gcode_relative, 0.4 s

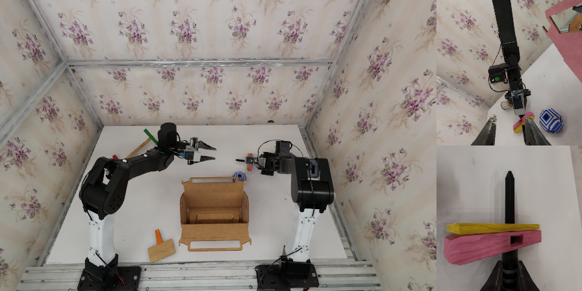R 475 -260 25, 57 43 -70, 81 -15 57, 15. L 379 -48 220, -15 -99 -5, -67 14 -73, 32. Camera -141 -57 885, 65 -1 -76, -1 -100 1

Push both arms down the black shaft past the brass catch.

T1 G91 G1 X-0.3 Y0.9 Z-0.7 A-0.1 B0.1 C0.2 S0.0
T2 G91 G1 X0.0 Y0.0 Z0.0 A0.0 B0.0 C0.0 S33.2
